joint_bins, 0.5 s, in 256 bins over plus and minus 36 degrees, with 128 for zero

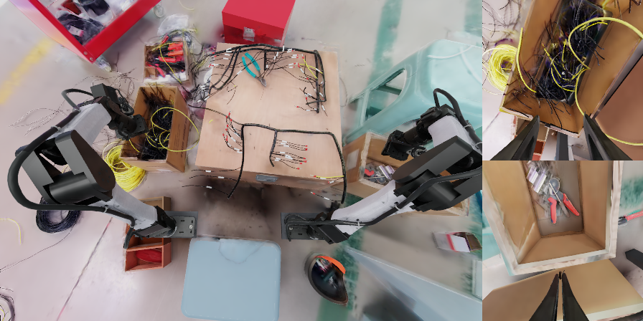R joints -44 123 94 -59 6 75, 291 -573 327, -3 -10 -99, -88 48 -2, 3. L joints 22 110 75 -44 0 0, 364 419 330, 18 8 -98, 37 -93 0, 54. Camera 54 -1 1011, 28 0 -96, 1 -100 0

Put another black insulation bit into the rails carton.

123 173 129 170 140 150 0 128 128 128 128 128 128 154
